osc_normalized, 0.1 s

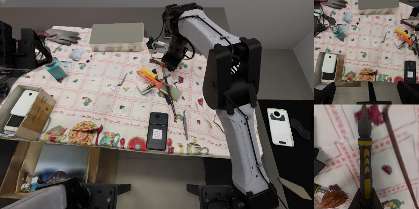R 483 -48 14, 5 10 -99, 88 -48 0, 15. L 273 273 307, 47 -1 -88, -1 -100 0, 95. Camera 56 -3 551, 43 2 -90, 2 -100 -1

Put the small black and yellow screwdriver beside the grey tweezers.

[0.004, 0.002, 0.081, 0.008, -0.022, -0.008, 1.00, 0.000, 0.000, 0.000, 0.000, 0.000, 0.000, -1.00]
